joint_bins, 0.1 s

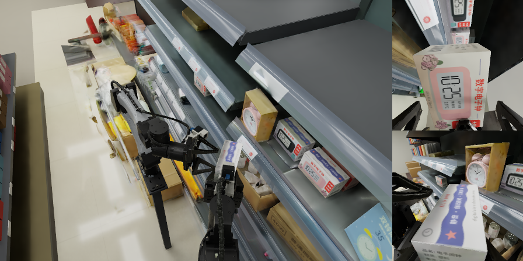R joints 63 47 48 -5 7 3, 162 -30 188, 55 83 -7, 83 -56 -4, 60. L joints -82 50 45 4 -42 -90, 156 32 182, 77 -64 -1, 0 -2 100, 92. Camera -91 -382 823, 28 62 -73, 91 -41 0

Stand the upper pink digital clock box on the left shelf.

130 128 128 128 129 128 99 128 128 128 128 128 128 255
